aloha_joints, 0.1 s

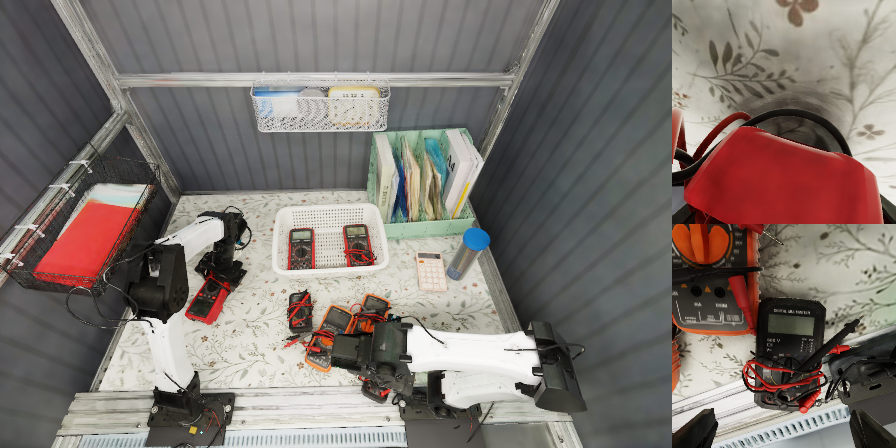R joints 77 67 49 -74 8 100, 55 -156 102, 12 -8 -99, -38 -93 3, 87. L joints -9 119 87 -72 -18 6, 333 299 40, -19 32 -93, -32 -91 -25, 81. Camera -119 -49 873, 63 -1 -78, -3 -100 0
[-0.152, 2.069, 1.513, -1.260, -0.308, 0.097, 0.93, 1.344, 1.170, 0.853, -1.299, 0.140, 1.747, 1.00]

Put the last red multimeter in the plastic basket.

[-0.158, 2.078, 1.524, -1.285, -0.329, 0.084, 0.47, 1.363, 1.136, 0.808, -1.266, 0.105, 1.809, 1.00]
